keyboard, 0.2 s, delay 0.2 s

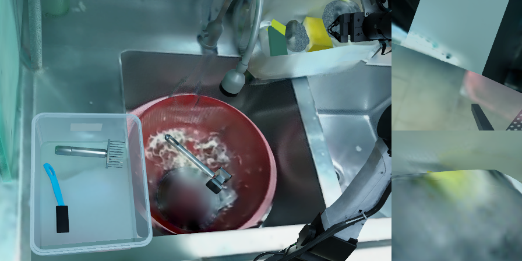R 588 673 707, -11 80 60, 95 -9 29, 79. L -344 554 34, -19 90 39, 87 -3 49, 92. Camera 1175, 26 85 46, 96 -29 0

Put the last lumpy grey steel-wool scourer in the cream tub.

R> d17 f17 w3 k2 e3 l1 x4
